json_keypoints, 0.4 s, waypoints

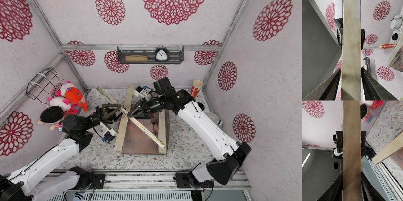R 204 21 378, -27 91 -31, 31 -22 -93, 37. L 241 72 381, 27 -92 28, 31 -20 -93, 45. Camera -59 -61 796, 64 -1 -77, -1 -100 0
{"right": {"points": [235.9, -88.8, 414.3, 195.0, 27.2, 404.2, 212.6, 14.6, 351.1]}, "left": {"points": [209.0, 182.3, 346.7, 251.4, 65.5, 350.3, 230.9, 78.2, 411.1]}}

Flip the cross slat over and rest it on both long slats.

{"right": {"points": [237.0, -88.9, 413.2, 198.1, 24.7, 395.0, 209.5, 17.0, 360.4]}, "left": {"points": [208.7, 182.6, 346.5, 252.0, 65.8, 348.9, 230.9, 78.4, 411.1]}}
